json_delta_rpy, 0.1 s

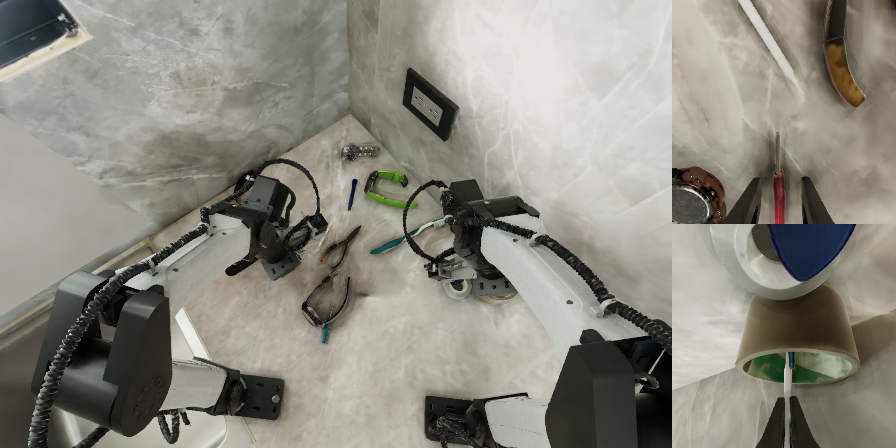R 248 -261 78, -1 -54 -84, 100 1 -2, 4. L 267 161 14, 9 -13 -99, -80 -60 0, 28. Camera 60 -5 717, 39 9 -92, 10 -99 -6

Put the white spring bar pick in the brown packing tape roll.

{"right": {"position": {"x": -1.4, "y": -0.4, "z": -2.1}, "rotation": {"roll": -0.1, "pitch": 0.5, "yaw": -0.1}, "grip": 0.00}, "left": {"position": {"x": -0.5, "y": 0.0, "z": 0.1}, "grip": 0.28}}
